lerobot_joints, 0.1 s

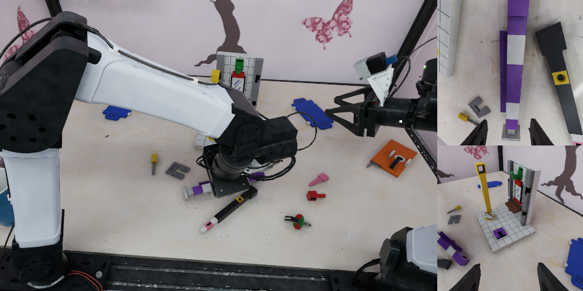R joints -15 74 43 -16 -65 -44, 318 -234 193, 52 79 -31, 84 -55 0, 58. L joints -67 107 76 -57 -26 0, 201 11 69, 42 15 -89, -82 -35 -45, 45. Camera -193 5 543, 72 2 -69, 5 -100 3
{"right_j1.pos": -15.4, "right_j2.pos": 73.9, "right_j3.pos": 42.6, "right_j4.pos": -15.6, "right_j5.pos": -64.5, "right_j6.pos": -43.8, "right_grip.pos": 62, "left_j1.pos": -67.4, "left_j2.pos": 107.4, "left_j3.pos": 76.1, "left_j4.pos": -56.7, "left_j5.pos": -26.3, "left_j6.pos": 0.2, "left_grip.pos": 48}

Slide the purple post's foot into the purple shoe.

{"right_j1.pos": -15.4, "right_j2.pos": 73.9, "right_j3.pos": 42.6, "right_j4.pos": -15.6, "right_j5.pos": -64.5, "right_j6.pos": -43.8, "right_grip.pos": 63, "left_j1.pos": -67.9, "left_j2.pos": 108.6, "left_j3.pos": 76.9, "left_j4.pos": -58.1, "left_j5.pos": -25.8, "left_j6.pos": 0.2, "left_grip.pos": 49}
